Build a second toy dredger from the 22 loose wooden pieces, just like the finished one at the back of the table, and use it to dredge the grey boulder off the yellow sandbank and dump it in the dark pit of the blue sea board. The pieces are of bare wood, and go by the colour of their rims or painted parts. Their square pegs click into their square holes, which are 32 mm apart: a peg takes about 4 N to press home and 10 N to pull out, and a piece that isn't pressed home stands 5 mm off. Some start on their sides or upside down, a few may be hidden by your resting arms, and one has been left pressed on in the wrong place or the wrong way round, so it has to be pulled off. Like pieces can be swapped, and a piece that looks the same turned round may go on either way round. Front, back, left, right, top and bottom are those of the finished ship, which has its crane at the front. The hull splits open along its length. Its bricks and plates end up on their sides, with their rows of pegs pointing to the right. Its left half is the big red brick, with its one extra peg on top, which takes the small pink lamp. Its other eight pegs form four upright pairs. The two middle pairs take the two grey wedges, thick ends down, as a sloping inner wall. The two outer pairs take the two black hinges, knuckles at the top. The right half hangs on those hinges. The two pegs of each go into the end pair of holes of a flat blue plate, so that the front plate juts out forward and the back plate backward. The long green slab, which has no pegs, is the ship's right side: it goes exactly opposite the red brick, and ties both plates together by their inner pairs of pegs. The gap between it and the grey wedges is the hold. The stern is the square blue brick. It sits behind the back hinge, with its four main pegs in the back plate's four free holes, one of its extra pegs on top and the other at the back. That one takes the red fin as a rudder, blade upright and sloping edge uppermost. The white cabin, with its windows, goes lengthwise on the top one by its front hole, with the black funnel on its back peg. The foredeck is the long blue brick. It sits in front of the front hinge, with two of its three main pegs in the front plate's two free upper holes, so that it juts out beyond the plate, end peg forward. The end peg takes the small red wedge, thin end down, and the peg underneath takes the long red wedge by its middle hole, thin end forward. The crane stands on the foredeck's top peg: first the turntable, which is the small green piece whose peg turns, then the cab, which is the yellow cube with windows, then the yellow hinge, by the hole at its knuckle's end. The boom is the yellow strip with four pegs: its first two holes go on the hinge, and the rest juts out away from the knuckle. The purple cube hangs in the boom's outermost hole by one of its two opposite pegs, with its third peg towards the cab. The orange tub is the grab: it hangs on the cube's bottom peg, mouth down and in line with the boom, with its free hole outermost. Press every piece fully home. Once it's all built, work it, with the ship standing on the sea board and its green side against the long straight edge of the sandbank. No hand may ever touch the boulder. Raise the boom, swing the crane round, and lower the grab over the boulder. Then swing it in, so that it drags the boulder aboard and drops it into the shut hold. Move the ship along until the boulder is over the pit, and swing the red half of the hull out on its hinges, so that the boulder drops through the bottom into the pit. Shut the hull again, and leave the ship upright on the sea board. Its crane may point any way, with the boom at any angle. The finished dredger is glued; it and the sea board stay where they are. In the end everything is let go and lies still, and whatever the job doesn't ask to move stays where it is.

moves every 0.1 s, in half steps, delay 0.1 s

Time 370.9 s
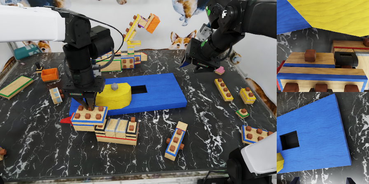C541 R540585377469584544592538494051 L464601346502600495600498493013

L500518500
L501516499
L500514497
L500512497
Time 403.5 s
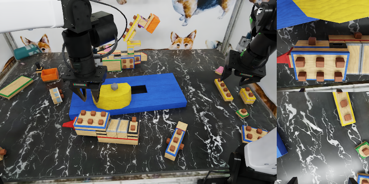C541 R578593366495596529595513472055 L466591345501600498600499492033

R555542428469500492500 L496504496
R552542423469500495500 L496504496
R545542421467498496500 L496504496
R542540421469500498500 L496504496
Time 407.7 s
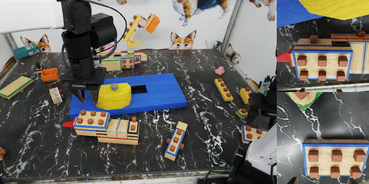C541 R594615339497600496594501467055 L465592345500600497600500492033

R514524517508504494500
R512524514507502496500
R510522513506502497500
R510518513506502497500
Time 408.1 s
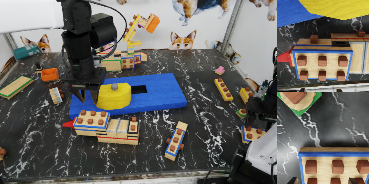C541 R594619340498600497594501467055 L465592345500600497600500492033

R510518513504504496500
R509518511504504496500
R507514510504502496500
R507510510506502497500
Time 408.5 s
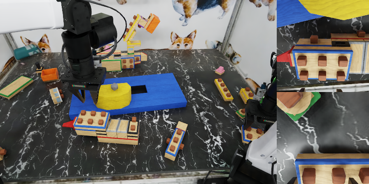C541 R594622340499600497594500466055 L465592345500600497600500492033

R507506510506502497500
R507504510
R506504508
R506502508
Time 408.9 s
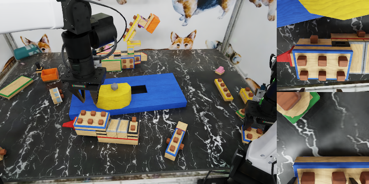C541 R595622340499600498594500466055 L465592345500600497600500492033

R504502507
R504502507
R504502507
R504502507
R504502507
R504500507
R504500507
R504500507
R504500507
R504500507
R504500507
R503500506
R503500506
R503500503
R503500503
R503500503
R503500503
R503500503
R503500503
R503500503
R503500503
R501500504
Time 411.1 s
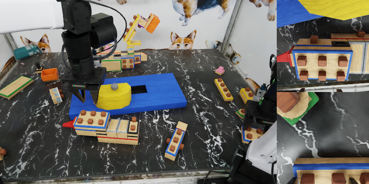C541 R595622340499600498594500466056 L465592345500600497600500492033

R501500504501500499460
R501500504501500499460
R503500503501500499460
R503500503501500499460
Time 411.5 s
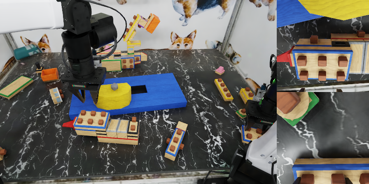C541 R595622341499600499594501465045 L465592345500600497600500492033

R503500503501500499460
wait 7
R501488501
R503476503
R501456501
R501438501
R473416513499486499490
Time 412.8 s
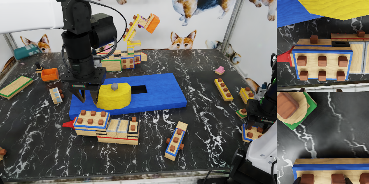C541 R597618343502600502594499465045 L465592345500600497600500492033

R442404517494472503490
R411418514490462504490
R398436505489460506490
R415456487487468507490
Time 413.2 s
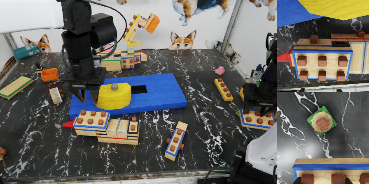C541 R588609350503600504598498482045 L465592345500600497600500492033

R418462482487470507490
R415460485490466504490
R423462487493470504490
R420462482494468503490
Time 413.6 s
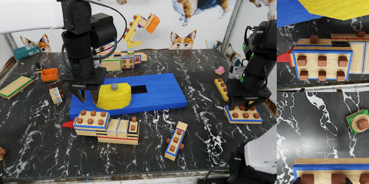C541 R576606352502600502600498501045 L465592345500600497600500492033

R419464477494466503490
R429468476493470502490
R427468472493468502490
R424468466493466502490
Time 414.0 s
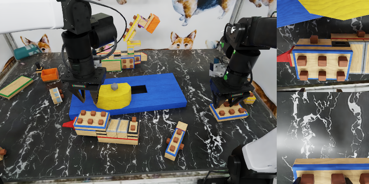C541 R563604352501600502598498519045 L465592345500600497600500492033

R436470466493470502490
R433470460494468500490
R430470455494466500490
R441472457494472500490
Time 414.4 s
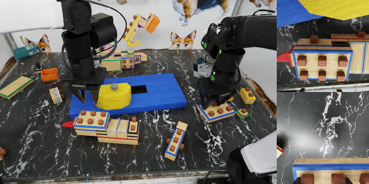C541 R553603349501600502594498535045 L465592345500600497600500492033

R443472450494468500490
R441474446494466500490
R451476450494470500490
R451478441494468500490
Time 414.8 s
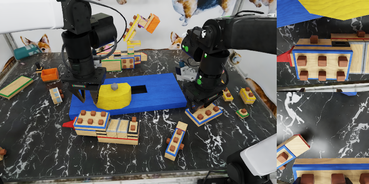C541 R542602345500600502585498553045 L465592345500600497600500492033

R451480436493466499490
R459480441493470499490
R462484433491468497490
R463486426493466496490
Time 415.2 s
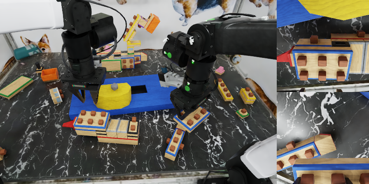C541 R533601338500600503574499567045 L465592345500600497600500492033

R472486434493472496490
R479492430493470496490
R489498431493474496490
R487500427493470496490
